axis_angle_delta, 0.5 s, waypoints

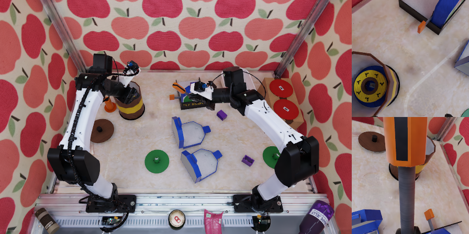R 366 -27 274, 27 86 -44, 94 -13 33, 9. L 389 218 276, 47 -40 -78, -65 -76 0, 58. Camera -141 50 963, 51 -1 -86, 0 -100 1

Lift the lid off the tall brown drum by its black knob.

right position: -0.8 3.7 -0.1; rotation: 0.15 -0.61 0.77 24.3; gripper: 0.0
left position: -6.5 -7.2 5.8; rotation: -0.10 -0.57 -0.81 50.1; gripper: 5.8
